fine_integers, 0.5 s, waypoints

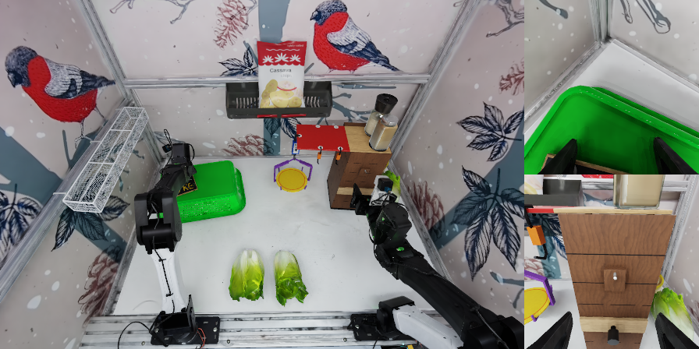R 352 -281 252, 99 -9 -7, -9 -100 0, 78. L 562 419 116, 61 41 -68, 58 -81 3, 69. Camera -130 67 884, 66 0 -75, -2 -100 -1
35247,-28148,25188,22484,-946,21022,7844,56211,41920,11623,-25606,-8424,-11283,6856

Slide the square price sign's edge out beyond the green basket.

35242,-28150,25170,22490,-948,21015,7784,50609,40641,10898,-22960,-12487,-9360,6972
